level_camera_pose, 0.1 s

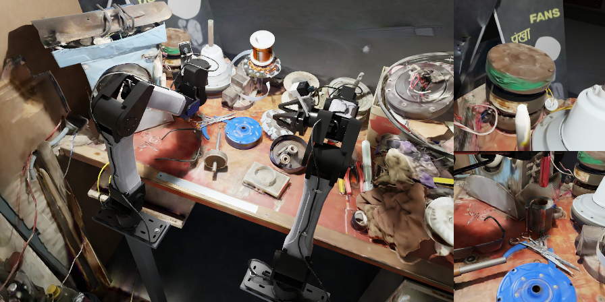R 160 822 841, -88 18 43, 44 0 90, 44. L -125 785 1011, -23 14 96, 97 -7 25, 6. Camera 999, 0 77 64, 100 0 0
R540706460412518543544500590044 L469696503477514596597493525006

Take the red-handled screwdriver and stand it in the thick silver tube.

R540706460411518543544502590045 L468699502477516596597494524000
